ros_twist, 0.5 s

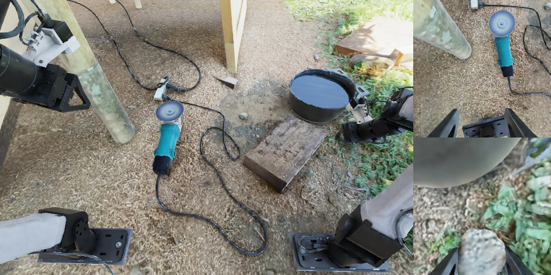R 373 -487 24, 46 5 -89, 7 -100 -2, 53. L 211 277 334, 44 -12 -89, -26 -97 0, 56. Camera -82 -4 600, 61 3 -79, 3 -100 -2

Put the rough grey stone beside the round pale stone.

right_twist: {linear: {x: 0.025, y: 0.048, z: 0.162}, angular: {x: 0.01, y: 0.04, z: 0.04}}
right_gripper: {position: 0.032}
left_twist: {linear: {x: 0.000, y: 0.000, z: 0.000}, angular: {x: 0.00, y: 0.00, z: 0.00}}
left_gripper: {position: 0.056}
